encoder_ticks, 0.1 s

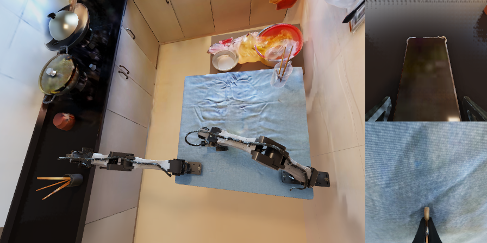R joints 70 133 104 -66 2 -27, 151 85 14, 1 -9 -100, 99 12 0, 4. L joints 90 156 137 -13 1 0, 5 1027 85, 2 85 -53, 100 -2 0, 92. Camera 2 4 1060, 25 30 -92, 8 -95 -29
2845,3558,3232,1295,2075,1743,4,3070,3820,3606,1899,2055,2052,92

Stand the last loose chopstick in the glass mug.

2833,3510,3246,1244,2074,1746,0,3072,3839,3605,1872,2053,2049,93
